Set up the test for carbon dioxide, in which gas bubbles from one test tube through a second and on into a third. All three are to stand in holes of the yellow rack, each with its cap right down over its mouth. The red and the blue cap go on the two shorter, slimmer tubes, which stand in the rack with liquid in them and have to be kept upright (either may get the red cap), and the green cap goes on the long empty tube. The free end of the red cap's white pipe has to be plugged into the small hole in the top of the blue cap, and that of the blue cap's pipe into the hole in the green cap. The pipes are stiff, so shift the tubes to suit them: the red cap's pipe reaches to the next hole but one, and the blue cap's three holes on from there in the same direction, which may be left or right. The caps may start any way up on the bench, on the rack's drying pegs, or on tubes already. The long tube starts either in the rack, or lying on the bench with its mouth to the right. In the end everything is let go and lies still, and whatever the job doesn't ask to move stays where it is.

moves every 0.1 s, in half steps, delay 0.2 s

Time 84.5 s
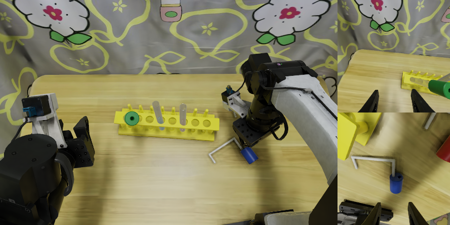C567 R554660294510598481586501552041 L452619292495551586600495509049

R516512488492502483500 L490472481495536493500
R513504490495500489500 L488468480497538494500
R511502489495498491500 L490472481497538494500
R511504489495498491500 L489474478495540493500
R511504489495498491500 L491476479495542493500
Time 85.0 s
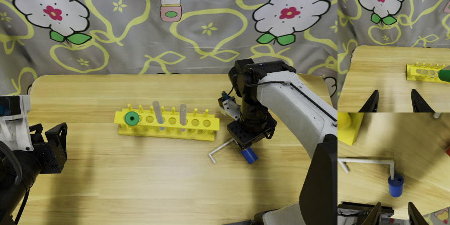C567 R555664293518595474587497550041 L441618290505558581600493499049

R509502491495498493500 L505476480499536496500
R505502493497498496500 L511476481501536496500
R503500494 L513476480501532496500
R501500494 L500470482503526496500
R501500496 L506474487503522496500
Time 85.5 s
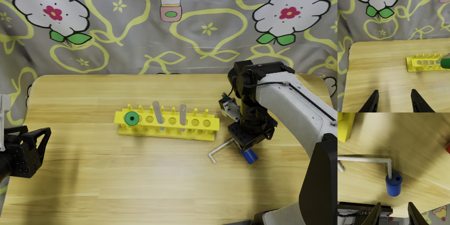C567 R556664292521594474586495551041 L435618288518563575598489486049

L512478485503522496500
L512476485503520494500
L508474487503516494500
L506474487503516494500
L508476487501516494500
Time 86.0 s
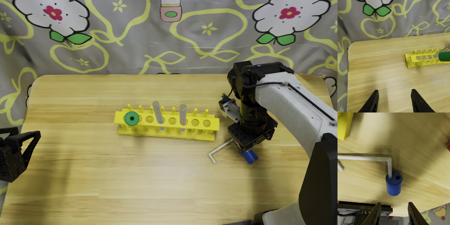C567 R556664292522594473586495551041 L431617286525564572597487478049

L510476489503514496500
L515478490503512496500
L519480490504510497500
L519478494505508495500
L517478496505506495500
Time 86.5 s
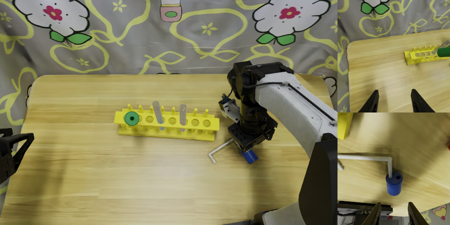C567 R556664292522594473586495551041 L429617285529566570595486474049

L515478496505504495500
L512482498504504497500
L508488497
L506494497
L502496498
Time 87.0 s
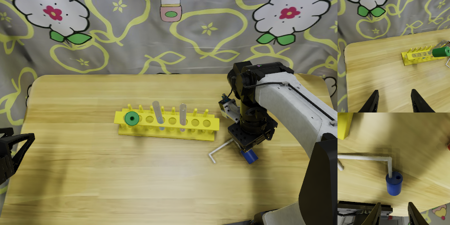C567 R556664292522594473586495551041 L431615285532564570594485471049

hold
hold
hold
R504508499497500504521
R509516495495500507521
R511532491494500511511
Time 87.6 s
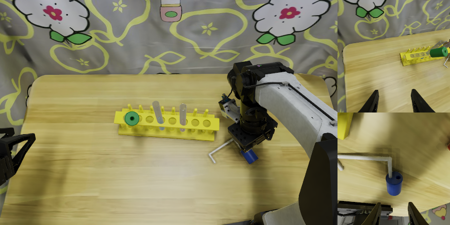C567 R556664292522594473586495551045 L431614285533564570594484470049

R513542492494500513500
R506534499498498514500
R501532504503498510500
R501528508505496507500
R501528504505498505500
